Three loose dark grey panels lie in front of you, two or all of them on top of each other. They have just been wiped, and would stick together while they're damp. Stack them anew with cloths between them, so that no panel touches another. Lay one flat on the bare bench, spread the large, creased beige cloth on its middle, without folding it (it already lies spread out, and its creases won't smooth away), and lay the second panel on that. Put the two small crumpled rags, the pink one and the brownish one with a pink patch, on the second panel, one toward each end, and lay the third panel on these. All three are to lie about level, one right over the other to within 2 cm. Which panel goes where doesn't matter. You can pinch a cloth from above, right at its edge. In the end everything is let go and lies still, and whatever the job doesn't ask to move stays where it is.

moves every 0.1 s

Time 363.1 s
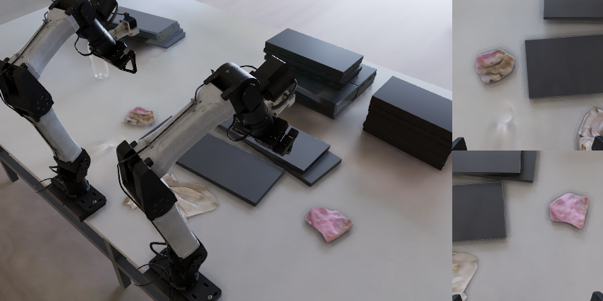C542 R524651423533587537576499435094 L422653515530588537576502435094

R497505503499496500500 L505504503500501499500
R493509506497493500500 L509509507499503499500
R487518511495486499494 L518517514499505498500
R483521515494480498494 L525522520499507497500
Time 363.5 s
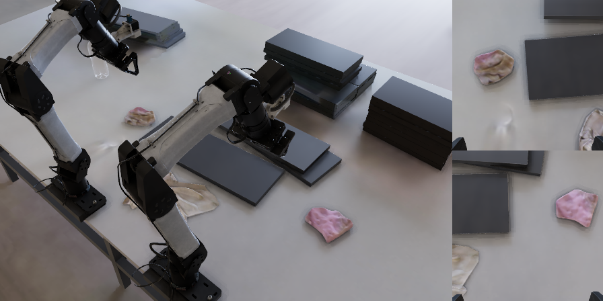C542 R521656425527589536581499442091 L423657518530589536575502434094

R482524516494477496492 L531525523499509495500
R482521517494475495495 L535524524500511494500
R482520517495475494493 L536522524501511493500
R482519518495475494495 L537521524501512493500
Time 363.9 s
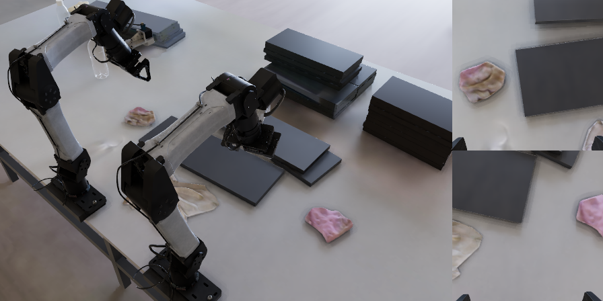C542 R515666431518593533593495464082 L431666524534589531570498429094

R482521518495475494493 L537522524501512493500
R483521518495475494495 L537523523500512493500
R483522518495475495493 L537523522500512493500
R484523518494475495495 L537523522500511493500
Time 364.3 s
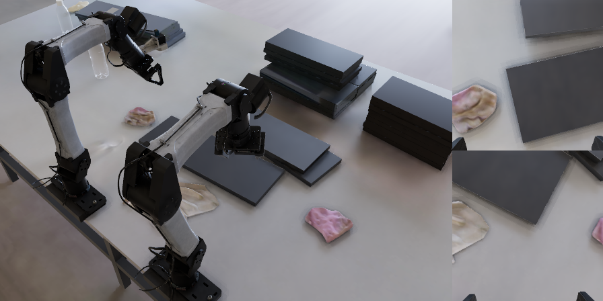C542 R508674436512594530599491489073 L440675532540588526563494423094

R484525519494475496493 L537523522500511493500
R484527519493474497495 L537523521500512493500
R483527518493475497493 L537522521500512493500
R482527518493474497495 L537519522501512492500
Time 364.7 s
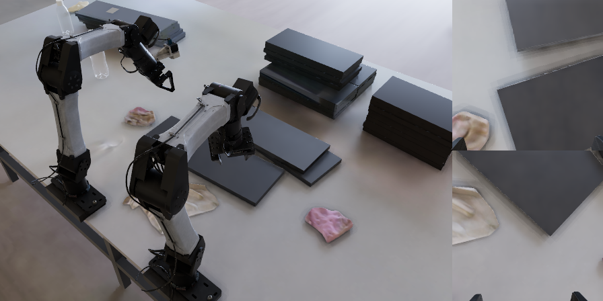C542 R502682441507596525599490512065 L448685537543588520558490419094

R482527518493474497493 L538515524502512491500
R482528517493475497495 L539514524502512491500
R482528517493475497493 L539514524501512491500
R482528517493475498495 L539516522501512492500
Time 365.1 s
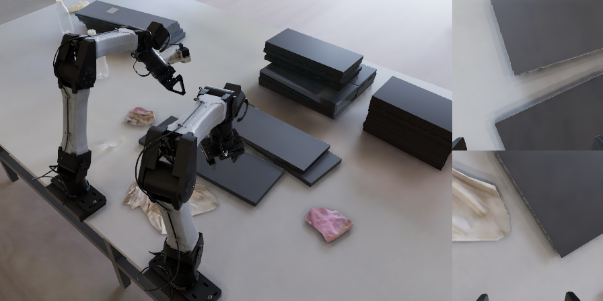C542 R495692447502598518591491541055 L458694546549586514549486414094

R482528517493474498493 L538517521500512492500
R482528516492474498495 L537518520500512492500
R481529515492474498493 L537518520500512492500
R482527514492476498495 L535517518500512492500
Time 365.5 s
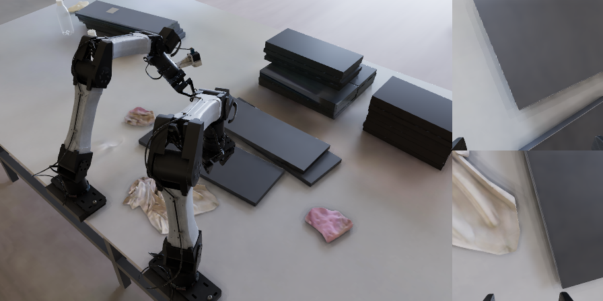C542 R489702452500600509577494563047 L467703553554584509541483410094

R487519510495482499500 L528511512500510493500
R490514508496484499495 L525508509500509494500
R491510508497486499495 L522506506499508494500
R491511508496486499500 L522506506499508495500
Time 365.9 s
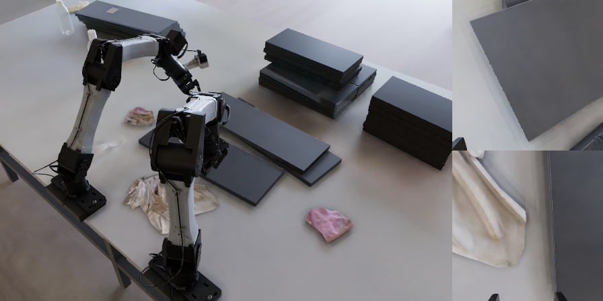C542 R485708455500600504567497574041 L473707558557582506535483408094

R491510507496488499500 L518508503498507496500
R494506507497490499500 L515509499497507497500
R495503506498492499500 L512507497496506497500
R496502506498492500500 L512506497497506497500
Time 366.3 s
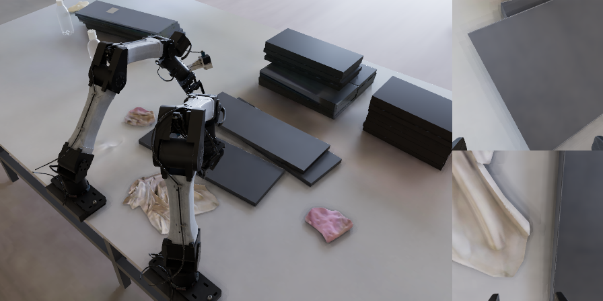C542 R484711457500600502561499580041 L476709560558581505532482407094

R495502505498493500500 L512505497497505497500
R495503505498493500500 L511506497497505497500
R495503504498493500500 L511506497496505498500
R496501503498495500500 L509505495497505498500
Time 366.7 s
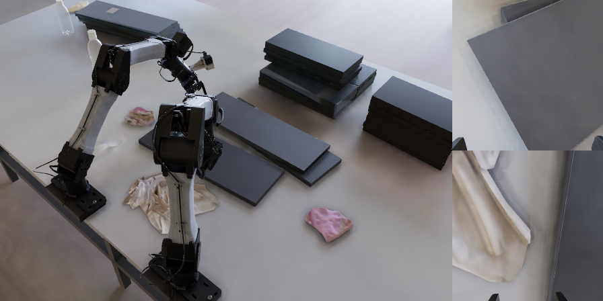C542 R482713458500600500556500583041 L478710562559580503530482406094

R498499502499496500500 L507504494497504498500
R498497502 L505503491496504498500
R499497501 L505502492496504498500
R499497501 L505502492497504498500
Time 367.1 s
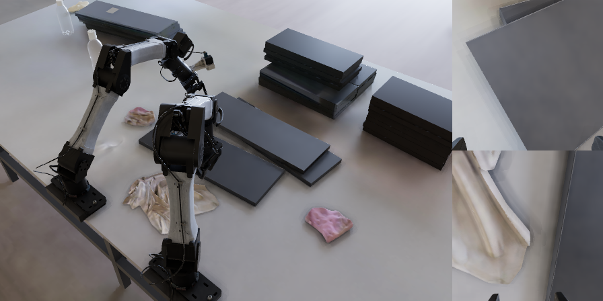C542 R482713458500600500555500584041 L478711562560580502529481406094

R499497501 L505502493497503498500
R499498500 L505502494497502499500
R498499497 L504502495
R499501496 L502502497
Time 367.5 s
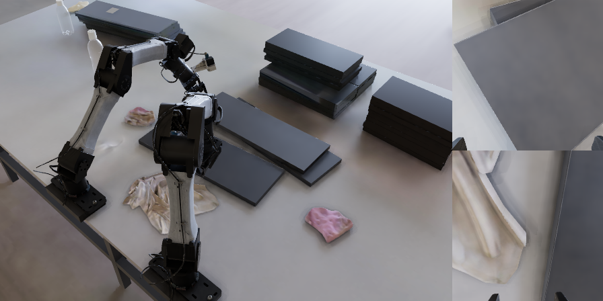C542 R482712459501600501553499585041 L480711561561580499527479406094

R499501496
R500500498
L499499501
L499499502
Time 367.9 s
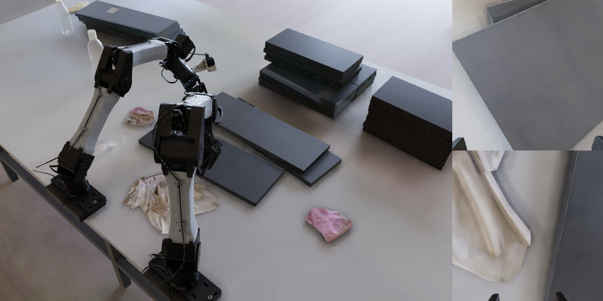C542 R482712458500600499553501585041 L480712560561579498526478406094

L499499501
L499499501
L499499502
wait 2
R498509500
R497517500
R495529499
R494536498
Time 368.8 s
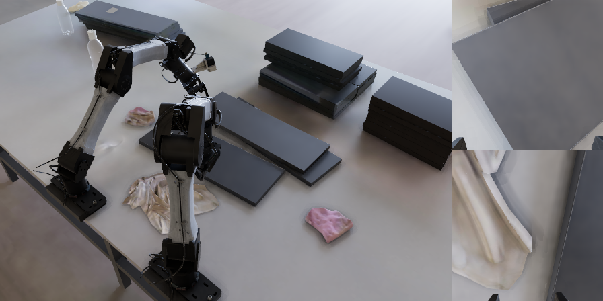C542 R481716458500600498552501585041 L480711560561579498526478406094

R494535499
R496525503
R498520505503501500500
R499518504503502500500
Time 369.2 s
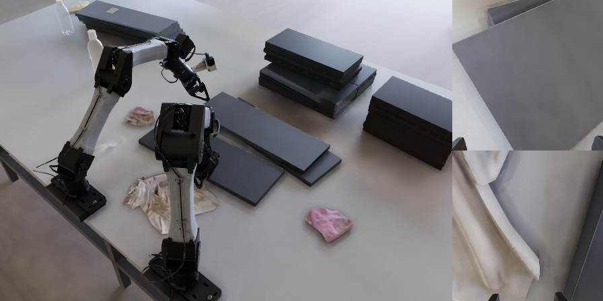C542 R480724458500600498551501586041 L480711560561579498526478406094

R499517501
R498517499
R498515500
R498515499
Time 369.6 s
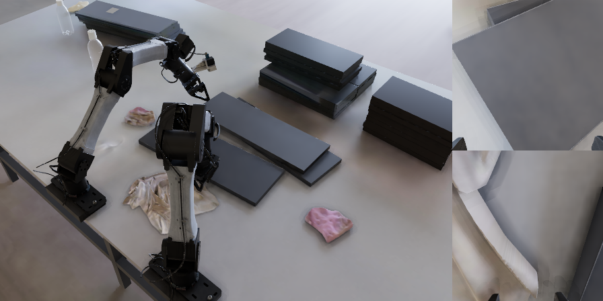C542 R480727459500600499552501586041 L480711560561579498526478406094

R498513498
R498513498
R499513498
R499511498
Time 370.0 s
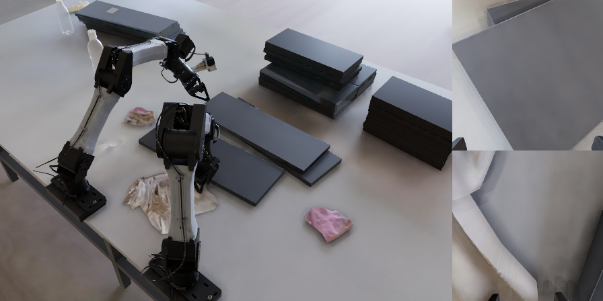C542 R480729459500600499552500586041 L480711560561579498526478406094

R498510497
R498509496
R498509496
R498508496
R498508496
